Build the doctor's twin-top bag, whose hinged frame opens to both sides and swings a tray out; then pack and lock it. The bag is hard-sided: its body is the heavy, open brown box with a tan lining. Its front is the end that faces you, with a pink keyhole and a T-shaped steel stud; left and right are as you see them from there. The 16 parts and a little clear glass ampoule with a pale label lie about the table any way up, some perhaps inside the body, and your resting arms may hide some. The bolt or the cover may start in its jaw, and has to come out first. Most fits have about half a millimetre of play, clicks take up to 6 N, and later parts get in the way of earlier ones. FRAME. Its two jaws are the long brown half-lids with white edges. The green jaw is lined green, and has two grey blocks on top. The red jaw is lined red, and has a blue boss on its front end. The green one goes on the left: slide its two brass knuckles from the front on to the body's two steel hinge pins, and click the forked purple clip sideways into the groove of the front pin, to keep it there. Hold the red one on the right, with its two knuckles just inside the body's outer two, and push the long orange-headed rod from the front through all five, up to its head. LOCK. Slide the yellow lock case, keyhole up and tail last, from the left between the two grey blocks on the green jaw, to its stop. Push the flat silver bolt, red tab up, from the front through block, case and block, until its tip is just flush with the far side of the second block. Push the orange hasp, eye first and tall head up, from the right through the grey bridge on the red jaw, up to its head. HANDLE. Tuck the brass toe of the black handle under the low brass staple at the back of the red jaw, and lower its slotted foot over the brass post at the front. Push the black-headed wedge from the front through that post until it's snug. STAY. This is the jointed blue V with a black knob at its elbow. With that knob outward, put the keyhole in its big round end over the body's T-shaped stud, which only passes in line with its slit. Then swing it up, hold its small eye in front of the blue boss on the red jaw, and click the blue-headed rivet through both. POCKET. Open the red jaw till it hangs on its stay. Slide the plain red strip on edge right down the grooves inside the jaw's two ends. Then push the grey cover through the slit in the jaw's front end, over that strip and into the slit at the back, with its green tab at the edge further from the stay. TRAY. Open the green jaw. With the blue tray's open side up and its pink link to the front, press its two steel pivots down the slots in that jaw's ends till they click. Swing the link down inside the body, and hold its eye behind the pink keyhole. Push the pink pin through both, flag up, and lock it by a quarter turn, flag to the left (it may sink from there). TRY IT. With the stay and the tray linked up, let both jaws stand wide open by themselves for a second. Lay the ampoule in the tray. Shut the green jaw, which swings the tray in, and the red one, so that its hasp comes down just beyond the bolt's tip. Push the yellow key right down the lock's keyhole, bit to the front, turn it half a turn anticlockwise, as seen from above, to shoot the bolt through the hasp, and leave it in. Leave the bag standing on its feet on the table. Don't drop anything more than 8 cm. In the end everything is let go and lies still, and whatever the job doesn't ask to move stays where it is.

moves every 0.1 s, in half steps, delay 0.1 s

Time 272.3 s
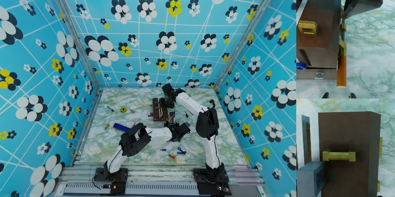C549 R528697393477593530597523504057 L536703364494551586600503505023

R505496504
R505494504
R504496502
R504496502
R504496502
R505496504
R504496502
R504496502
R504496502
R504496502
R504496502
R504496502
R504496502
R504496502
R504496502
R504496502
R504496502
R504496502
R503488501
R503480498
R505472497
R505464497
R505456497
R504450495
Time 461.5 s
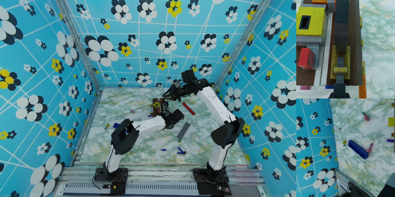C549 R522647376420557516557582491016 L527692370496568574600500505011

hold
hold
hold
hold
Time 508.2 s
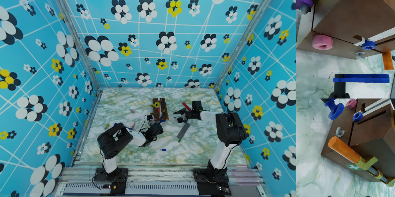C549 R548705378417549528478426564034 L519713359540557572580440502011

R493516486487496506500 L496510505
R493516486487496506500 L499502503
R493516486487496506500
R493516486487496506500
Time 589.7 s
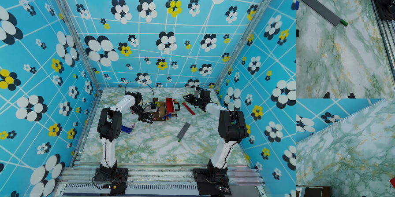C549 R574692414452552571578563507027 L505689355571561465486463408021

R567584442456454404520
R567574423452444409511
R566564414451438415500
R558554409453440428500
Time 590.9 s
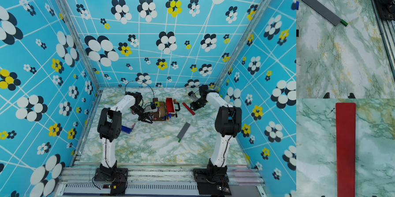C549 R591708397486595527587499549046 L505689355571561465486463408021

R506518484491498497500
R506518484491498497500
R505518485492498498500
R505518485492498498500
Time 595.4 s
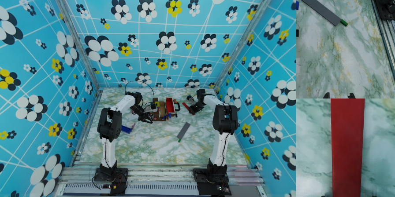C549 R592720397487597522586500550046 L505689355571561465486463408021

R492500505
R493500504
R495500503
R495500503
R495500503
R495500503
R495500503
R495500503
R495500503
R495500503
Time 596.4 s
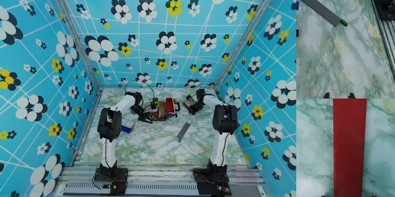C549 R591720397487597522586500551046 L505689355571561465486463408021

hold
hold
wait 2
R503500501498500501495
R506500501498502501495
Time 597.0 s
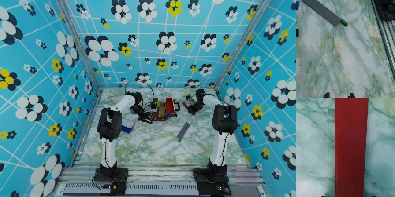C549 R591720397487597522586499551046 L505689355571561465486463408021

R506500501500502500490
R506498501500500500490
R506498501500500500490
R506498501500500500490
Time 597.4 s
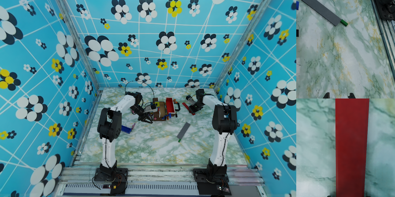C549 R591720397487597522586500551033 L505689355571561465486463408021

R507498503500500500490
R507498503500500500490
R507498503500500500495
R507498503500500500495
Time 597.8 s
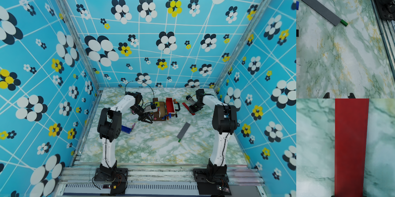C549 R590720397487597522586500551027 L505689355571561465486463408021

R507498503500502500495
R504498502500500500505
hold
R502498503
R502498503
R504498502
R502498503
R502498503
R504498502
R504498502
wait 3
R502498503
hold
hold
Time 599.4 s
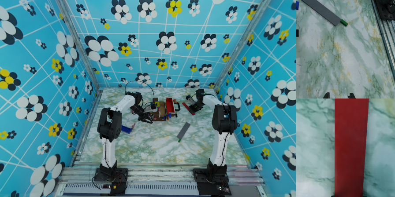C549 R591720398487597522586500551027 L505689355571561465486463408021

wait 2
R503486501
R502474499
R502452496
R503434491501500502500
R505412461503498512500
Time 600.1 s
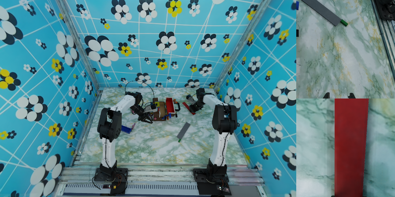C549 R591719398487597521586500551027 L505689355571561465486463408021

R504392430505494523500
R483376408508492533500 L498496504495496503500
R456374400506488542500 L497492509491490504500
R419390402502484547500 L495486515484480508500
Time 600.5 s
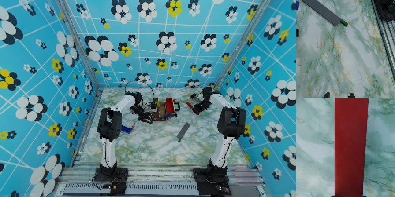C549 R594706389479595522586507550027 L505688355571561465487463408021

R396406401497480550500 L493480519477474513500
R383416402494480549500 L489470527464458519500
R374418403491480549500 L484460534454444525500
R366418409491482549500 L479456538442432528500
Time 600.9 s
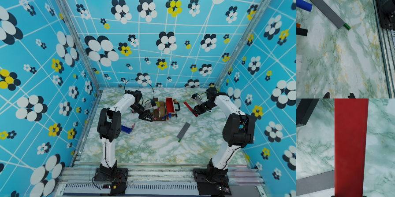C549 R583694377459589519579524556027 L505685357572562468501453412021

R365420414490484547500 L476450540436424530500
R364426420486486545500 L475448538433420532500
R364430424485488543500 L471448536430418532500
R362434428481488541500 L471446533429418530500
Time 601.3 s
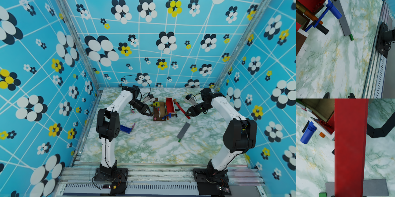C549 R564685367442581510567540562027 L503678363574562475535433435021

R361436431480488539500 L468446531429416527500
R361438438479490538500 L467446529428414526500
R362438447481490536500 L465448527427414524500
R365440462484492534500 L468450524437422520500
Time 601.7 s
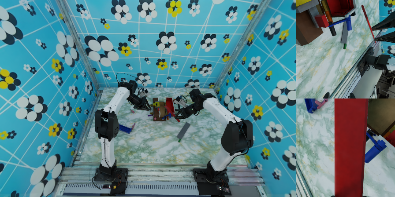C549 R543680357431572497555556562027 L500670367575564483561423479021

R368442474486492533500 L470456520444432517500
R387454488488494529500 L481472510455446515500
R406466495488496522500 L490482507464458514500
R431474500490498518500 L499498503474472512500
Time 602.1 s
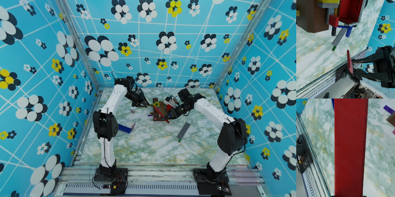C549 R524675353424564488545565561027 L498664370575565488566427519021

R443472501494498516500 L508506502483482511500
R460472497497498514500 L509510503491490508500
R473474496499498513500 L511512502496494508500
R481476493499498510500 L506512506499496506500
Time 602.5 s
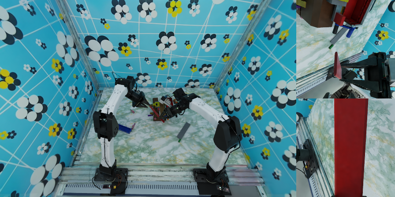C549 R518675354422561486544568558027 L499663369574566488566432533021

R485476491499498510500 L500512507500498507500
R485476491499498510500 L498512508502498506500
R485478491499498510500 L498512508502498506500
R485478491502496511500 L498510508503498505500
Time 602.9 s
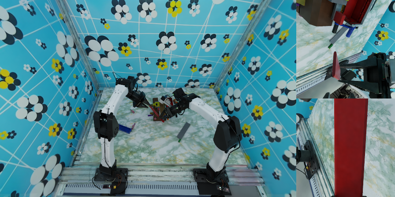C549 R518675355422561486544569558027 L499664369574566487566433534021

R486478490502496511500 L498510508502498506500
R486478490501496509500 L498510508502500506500
R486478490501496509500 L498510508502500506500
R486478490501496509500 L498510508503500505500
R486478490501496509500 L498512508503500505500
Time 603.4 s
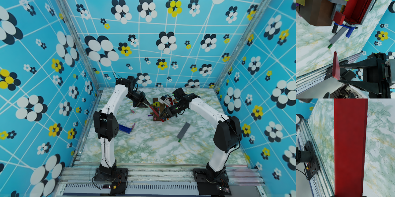C549 R518675355422561487544569558027 L499663369574566488565433535021

R486478490501496509500 L498512508503500505500
R486478490501496509500 L498512508503500505500
R489480490501496509500 L498512508503500505500
R491482494502498506500 L498512508503500505500
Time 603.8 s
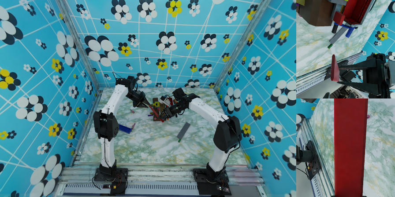C549 R517674354421560486542570558027 L499663369574566488566433534021

R495486496 L498512508
R498488497 L499510506
R499488498 L501508504
R499488498 L502508503
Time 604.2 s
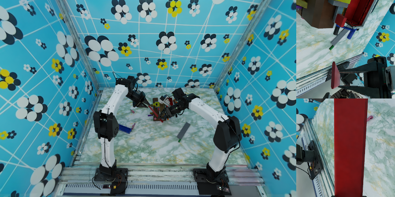C549 R516674354420558485541571558027 L499664369573567488566433534021

R499488498 L501508502
R499488498 L501508502
R499488498 L501508502
R499488498 L501508502
R499490498 L501508502
R501490497 L501508502
R501490497 L501508502
R502492499 L500508500
R503492501 L500508500
R506492501 L501508502
R506492501 L501506502
R506492501 L501506502
R506494501 L501506502
R506494501 L501506502
R506494501 L501506502
R506496501 L501506502
R507496500 L501506502
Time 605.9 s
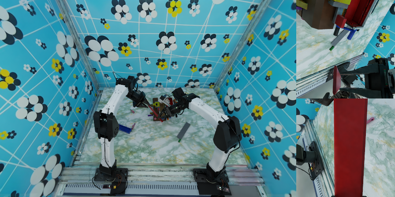C549 R516673354420558485540571558027 L499664369573567489567433533021

R507498500 L501506502
R507498500 L501506502
R507498500 L499506503
R507498500 L501506502
R507498500 L501506502
R506498498 L501506502
R503498498 L501506502
R503498498 L499506503
R503496498 L499506503
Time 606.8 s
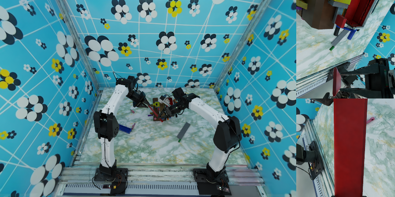C549 R516673354420558485540571559027 L499664369573568489567434533021

R502496499 L498506501
R502496499 L498504501
R502496499 L498504501
R502496499 L498504501
R502496499 L498504501
L498504501
L498504501
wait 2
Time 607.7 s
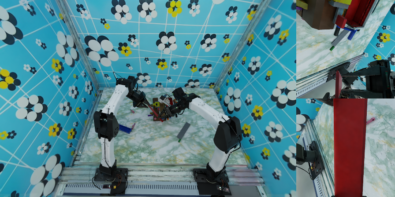C549 R516672354420558485540570559027 L499664369573568488567434534021

hold
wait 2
L506506498
L515514497
L519518497502498499500
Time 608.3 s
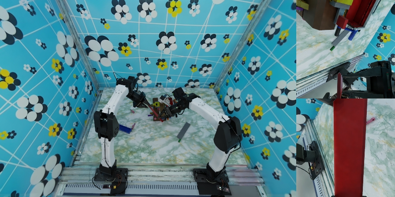C549 R516672354420558485540570559027 L499666369573568488567434534021

L525512498
L522502500505496497500
L518488502508496495500
L513480501508496495500
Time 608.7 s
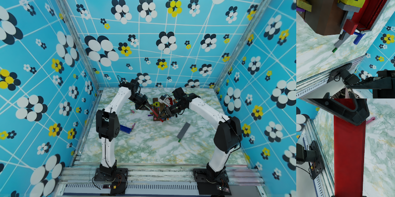C549 R516672353420558485540570559027 L502672369572568486568436536021

L513478498509498496500
L514476496509498496500
L514476493509498496500
L511472495508498497500
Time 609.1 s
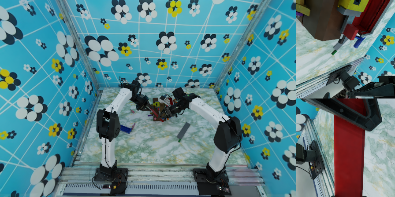C549 R516672353420558485540571559027 L504674369573567486567435536021

L507468496508498497500
L503466498508498497500
L503466498509498496500
L503466498509498496500
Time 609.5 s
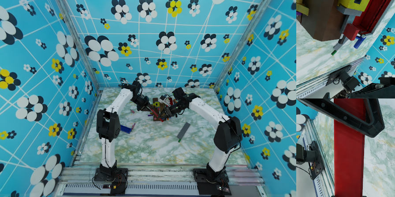C549 R516672354420558485540570559027 L505675369572568486567435536021

L502466496509500496500
L501466494508500497500
L501466494508500497500
L501466494508500497500
L502466496508500497500
L502468496508500497500
L502466496508500497500
L502466496509500496500
L502466496508500497500
L502466496508500497500
L502466496508500497500
L502466496509500496500
L502466496509500496500
L502466496508500497500
L501466494508500497500
L501466494508500497500
L502466496508500497500
L502466496508500497500
L502466496509500496500
L502466496509500496500
L504462495509500496500
L503458493509500496500
L503460493509500496500
L503462493509500496500
L501464494508500497500
L501468494508500497500
L501468494508500497500
L502466496508500497500
L501466494508500497500
L501466494508500497500
L502466496508500497500
L502466496508500497500
L502466496509500496500
L502466496509500496500
L502466496508500497500
L501466494508500497500
L501466494508500497500
L502466496508500497500
L502466496508500497500
L502466496509500496500
L502466496509500496500
L502466496508500497500
L501468494508500497500
L501468494508500497500
L502466496508500497500
L501466494508500497500
L501466494508500497500
L502466496508500497500
L502466496508500497500
L502466496509500496500
L502466496509500496500
L502462496509500496500
L503458493509500496500
L503460493509500496500
L501462494509500496500
L501464494508500497500
L501468494508500497500
L501466494508500497500
L502466496508500497500
L501466494508500497500
L502466496508500497500
L502466496509500496500
L502466496509500496500
L502466496508500497500
L501466494508500497500
L501466494508500497500
L502466496508500497500
L502466496508500497500
L502466496509500496500
L502466496509500496500
L502466496508500497500
L501466494508500497500
L501466494508500497500
L502466496508500497500
L502466496508500497500
L502466496509500496500
L502466496509500496500
L502466496508500497500
L501466494508500497500
L501466494508500497500
L502466496508500497500
L502466496508500497500
L502466496508500497478
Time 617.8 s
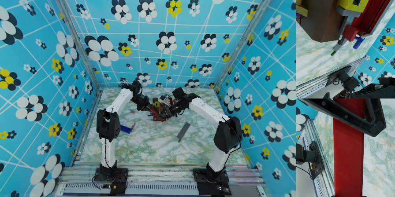C549 R516672354420558485540570559027 L505675369573567487567435536021

L502466496509500496479
L502468496508500497493
R503498505 L495476496507500500500
R503500505 L495476496507500500500
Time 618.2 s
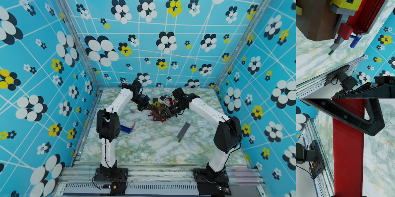C549 R516672353420558485539571559027 L506674369574566487566434536002

R502500503 L494476494507500500500
R502500503 L494476494507500500499
R503500505 L494476494507500500499
R502500503 L494476494507500500499
R502500503 L494476494507500500499
R503500505 L497478495507500500499
R505502504 L498482494
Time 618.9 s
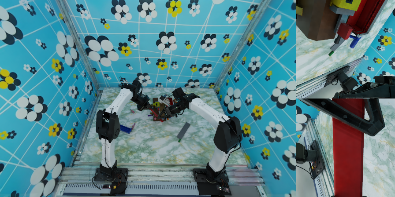C549 R515672353419557484538571560027 L505673369573567489566434536002

R505504504 L501486494
R508506504498506497500 L501488494
R508506504497506495500 L503490493
R507508503497506495500 L503490493
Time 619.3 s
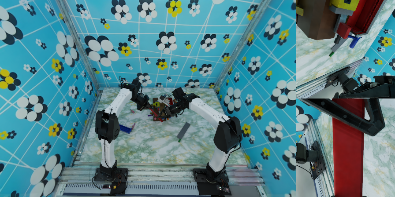C549 R515671353418556484537571561027 L505672369573568490567434535002

R509508503497506495500 L503490493
R509508503497506495500 L501490494
R509508503497506495500 L503492493
R509508503496506493500 L503492493
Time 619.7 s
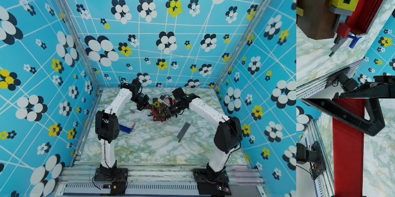C549 R515671353418555485536571561027 L505671370573568491566434534002

R509508503496506493500 L503492493
R509508503496506493500 L503494493
R509510503496506493500 L504494495
R509510503496506493500 L504494495
R509508503496506493500 L503494493
R509510503496506493500 L503494493
R509508503496504493500 L501494494
R509508503496506493500 L501494494
R508508504497506495500 L503494493
R508508504498506494500 L503494493
R509508503497506495500 L503494493
R509510503496504493514 L503494493
R509508503496504493514 L503494493
R507508503498504494510 L503494493
R503506501 L503500498
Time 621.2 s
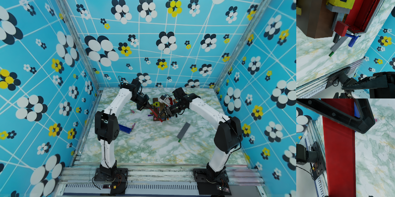C549 R516671353419556485538571559040 L505671369573568491567433533002

R503506501 L505500497
R501506502 L505500497
R501504502 L503500498
R501504502 L503500498
R507502503 L503500498
R511498502 L505500497
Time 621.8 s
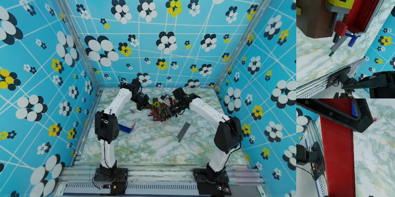C549 R516672353419556485539572558040 L505671369573568491567433532002

R522490505 L503500498
R529480505 L503500498
R528472503506496501500 L504500499
R523466502507494503500 L506500501
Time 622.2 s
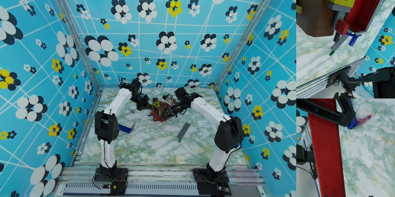C549 R520672355420558486542572555040 L505671369573568490567433533002

R512474497507492503500 L506502501
R503480493507492503500 L506502501
R496486493505492504500 L506502501
R494488494505494504500 L506502501
